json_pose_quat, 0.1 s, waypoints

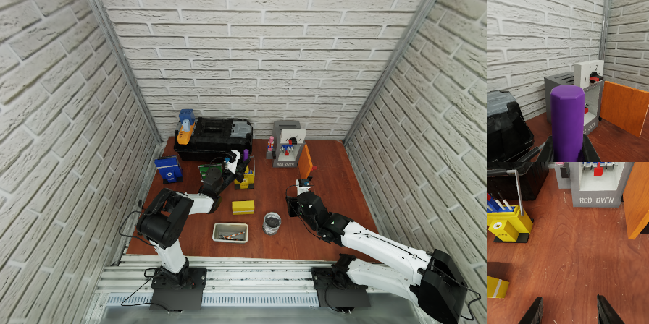R 274 -146 147, 79 19 -58, 15 -98 -12, 46. L 410 53 237, 74 -67 10, -67 -74 0, 20. Camera -117 68 885, 62 0 -78, 0 -100 1
{"right": {"position": [0.274, -0.146, 0.147], "rotation": [0.086, -0.887, -0.041, -0.451], "gripper": 0.046}, "left": {"position": [0.410, 0.053, 0.237], "rotation": [0.268, 0.625, -0.239, 0.693], "gripper": 0.020}}

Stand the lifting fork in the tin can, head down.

{"right": {"position": [0.264, -0.127, 0.182], "rotation": [0.111, -0.881, -0.095, -0.449]}, "left": {"position": [0.381, 0.036, 0.233], "rotation": [0.268, 0.622, -0.236, 0.697], "gripper": 0.000}}
